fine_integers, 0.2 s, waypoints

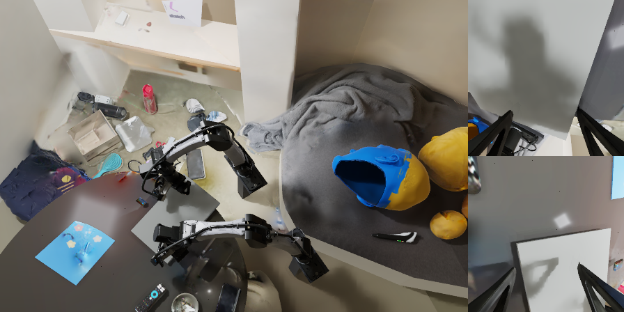R -469 71 47, -36 22 -91, -23 92 31, 90. L -302 282 34, 11 -26 -96, -34 90 -28, 92. Camera -489 -466 1821, 23 38 -90, 85 -53 0
-46881,7065,4731,4111,-27559,-3869,9027,-30223,28190,3357,-5582,29974,-4246,9180

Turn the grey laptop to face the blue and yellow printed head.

-46150,7251,3523,4330,-27929,-3756,9132,-29959,28374,3739,-5406,30226,-3958,9180
